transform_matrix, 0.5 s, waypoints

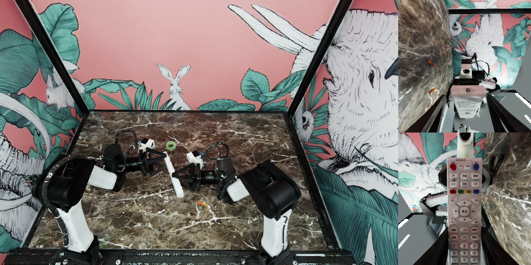R 249 23 160, -4 100 0, 0 0 -100, 48. L 323 76 159, 13 -99 -1, 0 -1 100, 68. Camera -122 -56 882, 63 0 -77, 0 -100 1
right matrix: 0.999 0.000 -0.039 0.249 0.039 0.002 0.999 0.023 0.000 -1.000 0.002 0.160; gripper: 0.048
left matrix: 0.992 0.003 0.129 0.323 0.129 -0.006 -0.992 0.076 -0.002 1.000 -0.006 0.159; gripper: 0.068

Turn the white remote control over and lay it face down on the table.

right matrix: 0.999 -0.006 -0.032 0.250 0.032 -0.001 0.999 0.022 -0.006 -1.000 -0.001 0.159; gripper: 0.038
left matrix: 0.989 0.001 0.150 0.328 0.150 -0.005 -0.989 0.076 0.000 1.000 -0.005 0.160
